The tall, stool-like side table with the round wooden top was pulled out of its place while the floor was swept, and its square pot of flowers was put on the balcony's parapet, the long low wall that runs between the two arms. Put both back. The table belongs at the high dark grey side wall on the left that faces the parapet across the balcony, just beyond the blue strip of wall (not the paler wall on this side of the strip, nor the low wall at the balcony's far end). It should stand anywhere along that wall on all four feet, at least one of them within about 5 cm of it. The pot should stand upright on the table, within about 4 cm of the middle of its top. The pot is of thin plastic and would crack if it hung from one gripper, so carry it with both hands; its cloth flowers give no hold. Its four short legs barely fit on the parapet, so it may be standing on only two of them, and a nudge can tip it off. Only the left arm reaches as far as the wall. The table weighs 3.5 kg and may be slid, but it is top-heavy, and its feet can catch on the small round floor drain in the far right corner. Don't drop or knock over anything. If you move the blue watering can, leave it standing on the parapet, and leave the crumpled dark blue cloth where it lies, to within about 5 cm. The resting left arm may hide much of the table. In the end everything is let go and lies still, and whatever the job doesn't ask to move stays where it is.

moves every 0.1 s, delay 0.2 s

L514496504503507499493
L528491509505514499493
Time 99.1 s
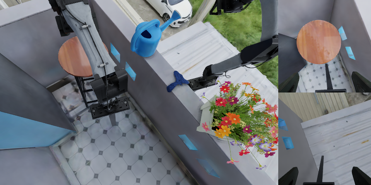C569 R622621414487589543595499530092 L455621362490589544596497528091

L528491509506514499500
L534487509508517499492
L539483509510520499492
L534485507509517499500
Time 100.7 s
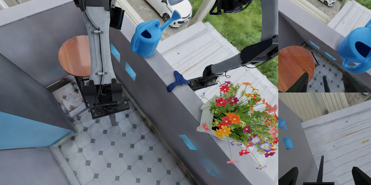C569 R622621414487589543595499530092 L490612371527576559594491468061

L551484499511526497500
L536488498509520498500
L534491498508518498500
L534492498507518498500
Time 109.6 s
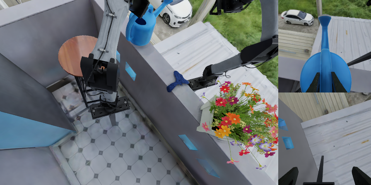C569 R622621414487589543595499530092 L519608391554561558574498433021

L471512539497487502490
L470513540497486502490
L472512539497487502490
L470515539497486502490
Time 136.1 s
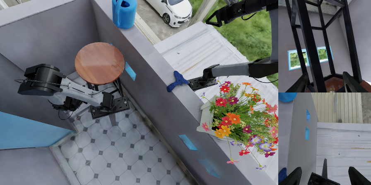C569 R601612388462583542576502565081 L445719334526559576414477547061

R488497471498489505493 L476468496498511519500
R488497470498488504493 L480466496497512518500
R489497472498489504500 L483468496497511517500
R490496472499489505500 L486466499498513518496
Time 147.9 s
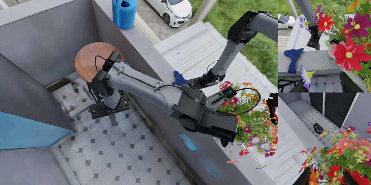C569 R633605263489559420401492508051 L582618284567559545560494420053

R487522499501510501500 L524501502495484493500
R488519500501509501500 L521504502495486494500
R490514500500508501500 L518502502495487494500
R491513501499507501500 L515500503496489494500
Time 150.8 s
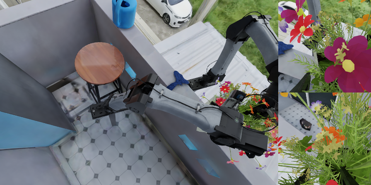C569 R626627261471561426405487527051 L598625284554557562582481446053

R500513501501503500489 L499520505501492502488
R500510501501502500493 L500513504500494500493
R501506500500501500461 L501504502499496498462
R501505500500501500464 L500501501499498498464
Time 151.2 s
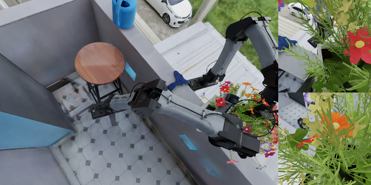C569 R626631261468561427406488531024 L597632285546558567587485453025

R500504501501500501488 L501502500500499499487
R502506501503497502492 L502503497502503502493
R502506501503497502492 L502503496502503502493
R502506501503497502492 L502503496502503502494
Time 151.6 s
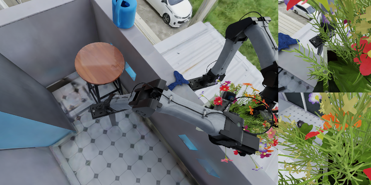C569 R626631260467560427407490534008 L597632287544558568589482458008

R501503501503498502492 L502500497502504502494
R500500500503499502492 L503498499502504502494
R499494499503501502492 L503492500502504503494
R498488497503503502492 L503486501503505503494
R497479496502505501492 L504479501502505503494
R496473495500506501492 L504475500501505503494
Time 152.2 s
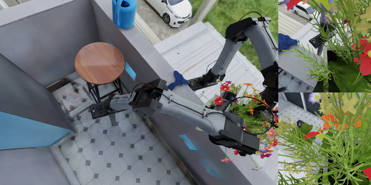C569 R626631261466561429407488535008 L597631287544557569589483457008

R497474495497504500492 L504479498499504501494
R498479495496503500492 L503486497498504500494
R498484497496502500492 L502491497499503500494
R498485497497501500492 L502492497499503500494
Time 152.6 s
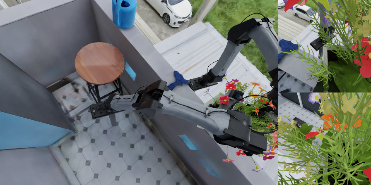C569 R626628260463563432408486537008 L598627287544557569588487455008

R498485497497501499492 L502492498
R498485497497501499492 L501492498
R498485497497501499492 L501492498
R498487498497501499492 L501494498
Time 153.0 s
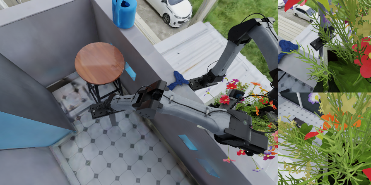C569 R626628260462563432408486538008 L598626287544557569588487454008

R498488498497501500492 L501494498
R498488498497501500492 L501494498
R498489498 L501494498
R498489498 L501495498
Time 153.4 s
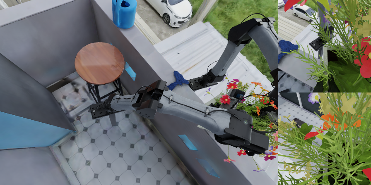C569 R626627260462563432408486538008 L598626287545558568588487454008

R498489498 L501495498
R498489498 L501495499
R498489498 L501495499
R498491499 L500496499
R498492499 L500497499
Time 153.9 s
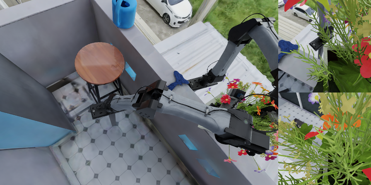C569 R626626260462562432409487538008 L598626287545558568588486454008

R498492499 L500497499
R498492499 L500497499
R498492499 L500497499
R498492499 L500497500
R498492499 L500497500
R498492499 L500497499
R498492499 L500497499
R498492499 L500497499
R498492499 L500497500
R493490503 L496495504
R489488506 L492493508
R480484513498502500492 L484490515501501501494
R473480520498503500492 L477486521501500502494
R466476525497504501492 L472483528
R463475527496505501492 L470484532500500502494
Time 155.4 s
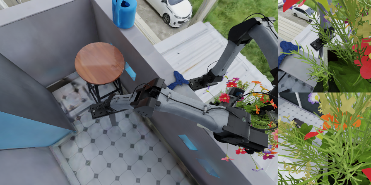C569 R621625263462564433409487539008 L594624291544558568588488453008

R469479521496506501492 L476488526
R468481522497507501492 L477490528501502501494
R465483523497509500492 L476493530501504500494
R463483523497509500492 L474492532501505501494
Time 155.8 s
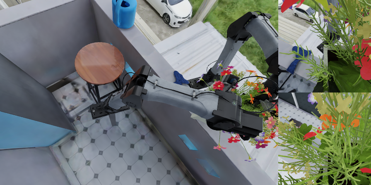C569 R613620271460563434410487542008 L587619299546559567586489451008

R461482525497510501492 L473492534500506501494
R461484525497510501492 L474494534501506501494
R464487523497510501492 L476495531501505501494
R463488522497510501492 L476496530501506501494
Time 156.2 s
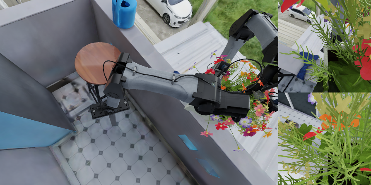C569 R603617278455563437413487548008 L579616309550559564583488445008

R462488523497510501492 L476497531500506500494
R464488521497510500492 L478498528500506500494
R464489520497510500492 L478499528500506500494
R462489521496510500492 L477500528499506499494
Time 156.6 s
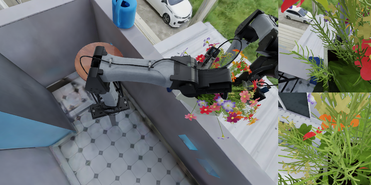C569 R592615287450563441418486555008 L571613319554559560578490439008

R464489520495510501492 L478501525499506500494
R463490519495509501492 L477502525498506499494
R461490519495510500492 L475503524498506499494
R463490516494509500492 L476503521497506498494
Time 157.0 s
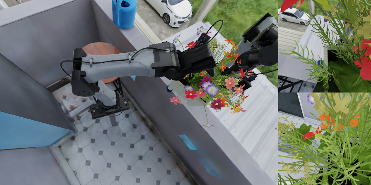C569 R583614296445563446423485561008 L563612329558559556574491433008

R462491515494508501492 L475504520497506498494
R461493516494507501492 L475506521496506498494
R463493514494506500492 L476506518496505498494
R463494513494505500492 L475507517496505497494
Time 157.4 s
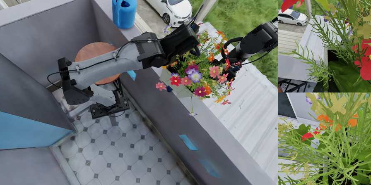C569 R571614304440563452429485569008 L554612338561559552569492428008

R461495514494505500492 L474509517496505497494
R463496513494505500492 L475510516496505497494
R463497512494504501492 L474511515496504497494
R461500512493503500492 L473513515495504497494
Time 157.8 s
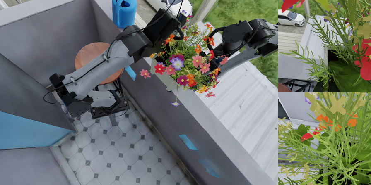C569 R560615311436564456434484573008 L545612346564559549565492424008

R463501510493502500492 L475513513495503497494
R462502509493501499492 L473513512495502496494
R461503509493501499492 L472514511494502496494
R463502508493500500492 L473514510494502496494
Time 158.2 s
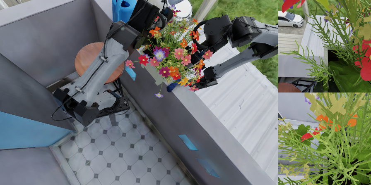C569 R548618318435564459437484576008 L535615354566559547562493422008

R463504508493500500492 L473516510495501496494
R462506508493500499492 L472518511494501495494
R464505506492500500492 L473517508494501495494
R463506506492499500492 L472517508494501495494
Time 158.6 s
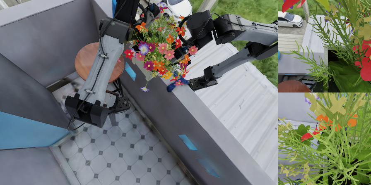C569 R536621323434564460438484577008 L524618360566559546561493421008

R463507507493499500493 L471518508495500495494
R465506505493499500492 L473517508495500495494
R465507505493499500492 L472518507495500495494
R463508505493498500492 L470518507495499495494
